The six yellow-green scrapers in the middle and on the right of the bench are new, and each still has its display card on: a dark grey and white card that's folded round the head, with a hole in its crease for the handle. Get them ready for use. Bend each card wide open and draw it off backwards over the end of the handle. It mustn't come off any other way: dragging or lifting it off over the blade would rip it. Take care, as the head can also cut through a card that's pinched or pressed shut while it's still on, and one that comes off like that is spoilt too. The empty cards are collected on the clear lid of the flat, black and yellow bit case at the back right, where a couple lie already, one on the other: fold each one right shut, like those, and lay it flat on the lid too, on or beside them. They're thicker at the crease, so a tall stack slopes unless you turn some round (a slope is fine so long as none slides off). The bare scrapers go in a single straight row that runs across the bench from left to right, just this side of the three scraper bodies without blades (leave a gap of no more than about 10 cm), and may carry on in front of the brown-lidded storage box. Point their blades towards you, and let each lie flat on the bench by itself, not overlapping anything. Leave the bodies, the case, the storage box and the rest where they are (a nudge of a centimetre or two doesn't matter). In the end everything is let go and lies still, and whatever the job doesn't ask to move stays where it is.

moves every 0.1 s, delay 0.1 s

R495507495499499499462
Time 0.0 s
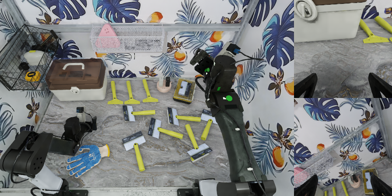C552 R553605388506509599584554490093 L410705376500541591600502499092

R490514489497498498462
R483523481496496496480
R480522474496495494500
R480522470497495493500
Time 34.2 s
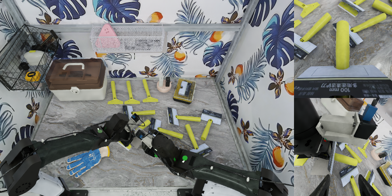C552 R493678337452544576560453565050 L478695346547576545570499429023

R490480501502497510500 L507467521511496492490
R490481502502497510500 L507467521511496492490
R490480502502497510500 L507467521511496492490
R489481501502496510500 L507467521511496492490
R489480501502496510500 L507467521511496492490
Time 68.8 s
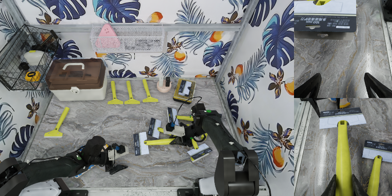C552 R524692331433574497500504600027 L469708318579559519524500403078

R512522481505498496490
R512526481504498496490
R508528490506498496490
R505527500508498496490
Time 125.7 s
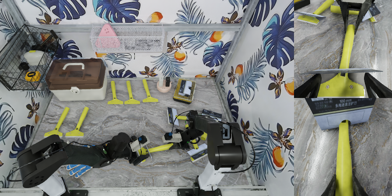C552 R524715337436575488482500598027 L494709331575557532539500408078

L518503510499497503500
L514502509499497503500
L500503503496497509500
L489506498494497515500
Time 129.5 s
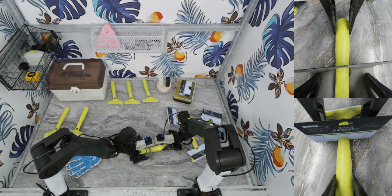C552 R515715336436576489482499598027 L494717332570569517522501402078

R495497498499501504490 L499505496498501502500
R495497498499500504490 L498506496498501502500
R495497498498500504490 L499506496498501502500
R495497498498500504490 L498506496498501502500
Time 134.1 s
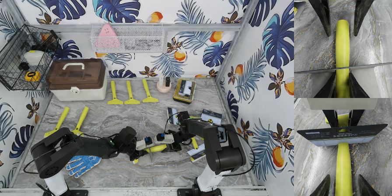C552 R513714335431572488482499598050 L494717332571569516521502402023

R505504500500500495500 L498505496
R506505500500500494500 L498505496
R507506499500500494500 L498504496
R507506499500500493500 L498504496
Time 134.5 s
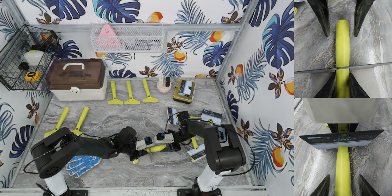C552 R512713336429570488482498598050 L494717332571569516521501402023

R509505500500500493500 L498504496
R511503500500500493500 L498504496
R519494501500501493500 L498502496
R525484501500501493500 L498499496
R525471500503504494500 L498487496
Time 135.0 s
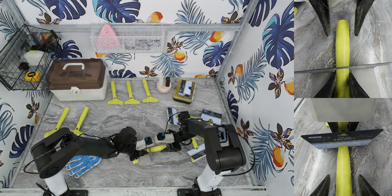C552 R515712336429569488484500599050 L494717332571569516521501402023

R520460496507506496500 L498476497
R511453488510511497500 L498459498
R504452483510516499500 L498445502500498499490
R500456479508520500500 L497433515504492496490
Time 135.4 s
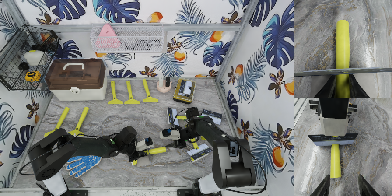C552 R517696336426567505493485599050 L492714328565575510520495402023

R498459482507523501500 L498425526507487493490
R495461488507525501500 L492435536508480493490
R495464494508527501500 L487448544509474494490
R491474506508530501500 L482460549509470494490
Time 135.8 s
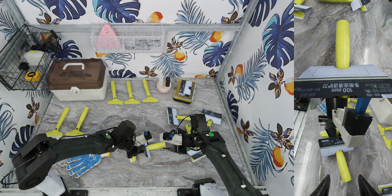C552 R513682328423560521508476597050 L491702330565574514527494404023

R488483517509534501500 L480463553510468494490
R484488529511537502500 L480457555511467493490
R484487539514541503500 L480451556512466492490
R487480546518543505500 L483448552513470492490
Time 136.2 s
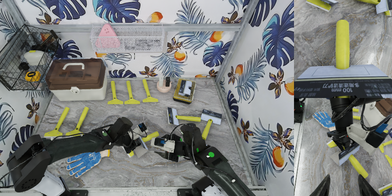C552 R502679322425556535522471593050 L484701339555577531554496416023

R491474548520542507500 L488447547514474491490
R497472547519539508500 L491448540514480491490
R501473544517535508500 L494453533513485492490
R504473540516530508500 L497456529513489492490
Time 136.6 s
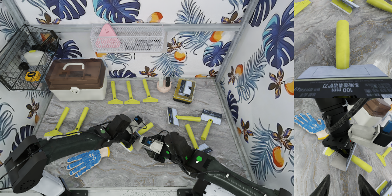C552 R494678327432552553539465585050 L481698345549577541566497425023

R505475535515526507500 L499457526513491492490
R506475531514522507500 L500458525513492492490
R505477527512520507500 L500458524513493491490
R508478523511517506500 L501457524513494491490
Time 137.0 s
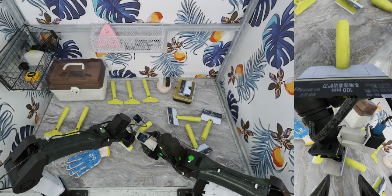C552 R492677332439547564550461577050 L480697346547577542569497428023

R508480521510515505500 L502457524513494491490
R508481522509514505500 L502457524513494491490
R507484522509513504500 L502457524513494491490
R508484521508513504500 L502457524513494491490
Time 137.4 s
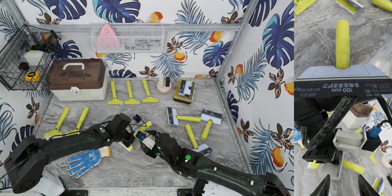C552 R490677334440545566553460575050 L480698346547578542569497428023

R510482518508512504500 L502457524514494491490
R511480516509512504500 L502461522513495492490
R511481516508512504500 L503468518511496493490
R512481516508512504500 L503471517510496493490
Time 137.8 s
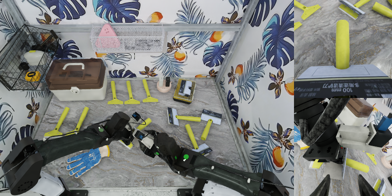C552 R489677334440544566553460575050 L479694347547575546571498429023

R512482516508512503500 L503471517510497493490
R512482516508512503500 L503471517510497493490
R512482516508512503500 L503471517510497493490
R512482516508512503500 L504471516510497493490
R512482516508512503500 L504471516510497493490
R512482516508512503500 L504473515509497494490
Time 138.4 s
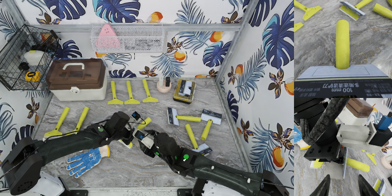C552 R489677335440544567554460574050 L479693348548574547571499430023

R512484515507512503500 L503476513508497495490
R511486512506510502500 L503477513508498495490
R510490510505509501500 L503479512507498495490
R509492508504507501500 L503479511507498495490
